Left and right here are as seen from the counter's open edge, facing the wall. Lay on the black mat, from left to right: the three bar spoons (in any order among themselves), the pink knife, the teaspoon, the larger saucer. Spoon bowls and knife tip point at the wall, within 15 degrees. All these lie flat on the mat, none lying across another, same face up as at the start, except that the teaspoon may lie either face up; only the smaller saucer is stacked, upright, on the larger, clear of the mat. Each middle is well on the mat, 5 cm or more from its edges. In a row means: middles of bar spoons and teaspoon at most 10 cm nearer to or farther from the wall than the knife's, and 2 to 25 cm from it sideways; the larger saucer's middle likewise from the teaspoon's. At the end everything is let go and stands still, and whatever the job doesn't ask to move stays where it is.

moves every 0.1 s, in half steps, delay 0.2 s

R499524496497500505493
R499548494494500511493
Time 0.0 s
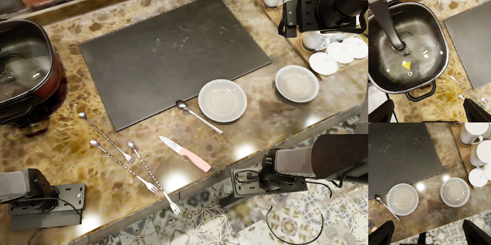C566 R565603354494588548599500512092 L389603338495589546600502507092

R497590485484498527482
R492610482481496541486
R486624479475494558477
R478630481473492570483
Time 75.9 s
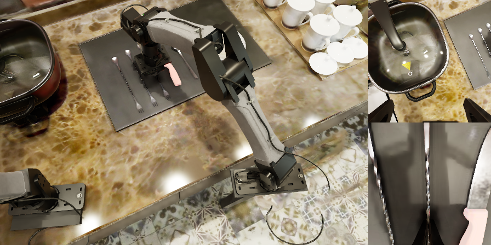C566 R475677375495599513589498545004 L389603338495589546600502507092

R498506500498498502519
R500506500498498502515
R505506503
R505506503
R507506504
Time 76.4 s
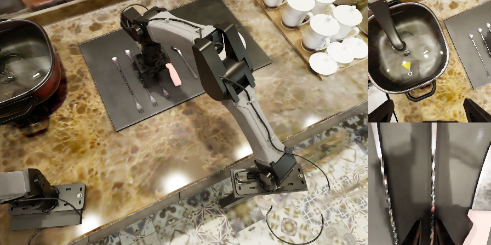C566 R473677375493599512589501546021 L389603338495589546600502507092

R508476502
R506448501
R521398486500502498512
R535350469502502498512
R561330437502500500524
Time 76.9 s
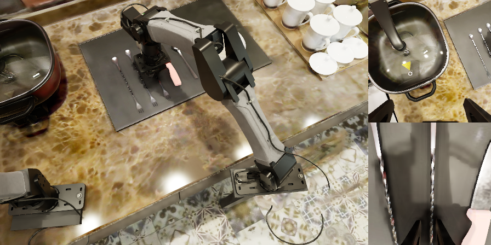C566 R474676375493599511588501547024 L389603338495589546600502507092

R577304417507500504518
R580320415509500506509
R571356425507502504500
R545412452
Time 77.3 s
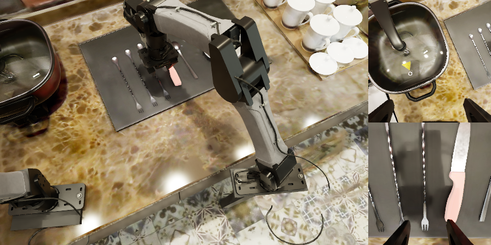C566 R482660367495599509588500547050 L389603338495589546600502507092

R529454469
R518470481
R516468485
R513466486
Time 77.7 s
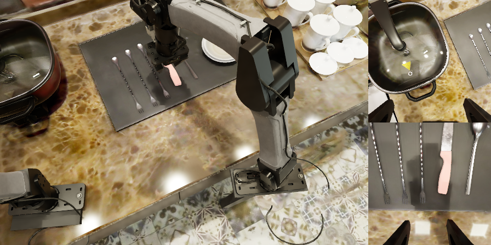C566 R487649361494599511588501547050 L389603338495589546600502507092

R513464486
R513464488
R510468494505502503500
R507476497
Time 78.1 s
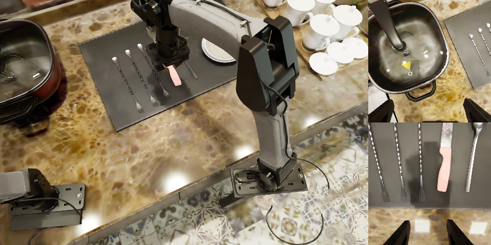C566 R488649360495599510588500547050 L389603338495589546600502507092

R502490500
hold
R498508502
R498506502
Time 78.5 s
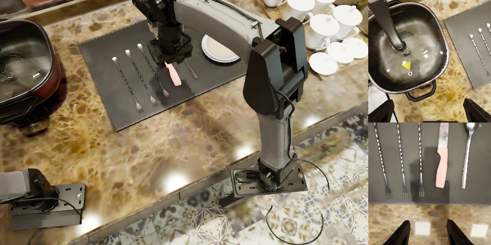C566 R489644359493599512589501546050 L389603338495589546600502507092

R498506502
R498506502
R498506502
R498506502
R498506502
R498506502
R500506502
R500506502
R498506502
R497504503
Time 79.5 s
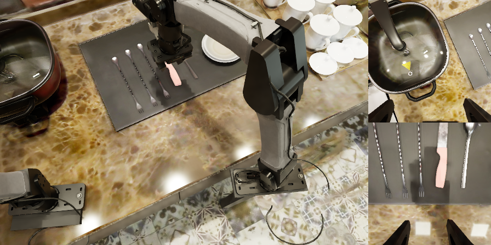C566 R490644359493599512589500546050 L389603338495589546600502507092

R497504503
R497504503
R498504502
hold
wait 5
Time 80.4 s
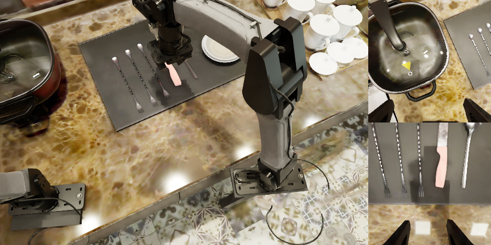C566 R490645359494599512589500546050 L389603338495589546600502507092

hold
hold
hold
hold
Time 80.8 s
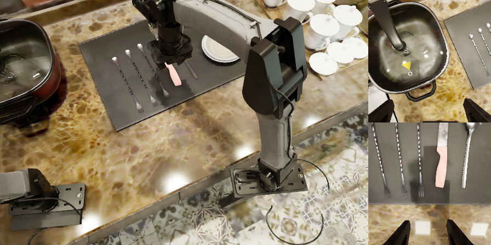C566 R490645359494599512589500546050 L389603338495589546600502507092

done
